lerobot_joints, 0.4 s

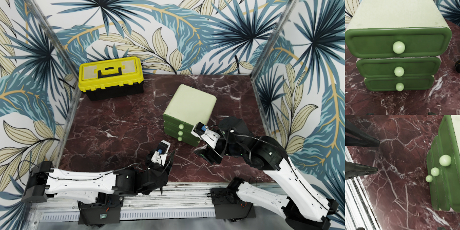R joints 45 52 75 -71 -9 -13, 141 -130 302, 34 59 -74, 87 -49 1, 58. L joints -87 68 45 -11 -54 -29, 150 -4 224, 82 -45 -36, -49 -87 0, 45. Camera -111 -10 962, 50 -2 -86, -3 -100 1
{"right_j1.pos": 45.1, "right_j2.pos": 51.8, "right_j3.pos": 74.8, "right_j4.pos": -70.9, "right_j5.pos": -9.5, "right_j6.pos": -12.7, "right_grip.pos": 65, "left_j1.pos": -87.4, "left_j2.pos": 68.5, "left_j3.pos": 45.2, "left_j4.pos": -11.0, "left_j5.pos": -54.1, "left_j6.pos": -28.6, "left_grip.pos": 51}

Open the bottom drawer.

{"right_j1.pos": 45.2, "right_j2.pos": 51.8, "right_j3.pos": 74.8, "right_j4.pos": -70.9, "right_j5.pos": -9.4, "right_j6.pos": -12.6, "right_grip.pos": 64, "left_j1.pos": -83.7, "left_j2.pos": 73.5, "left_j3.pos": 38.7, "left_j4.pos": 2.9, "left_j5.pos": -51.4, "left_j6.pos": -25.1, "left_grip.pos": 50}
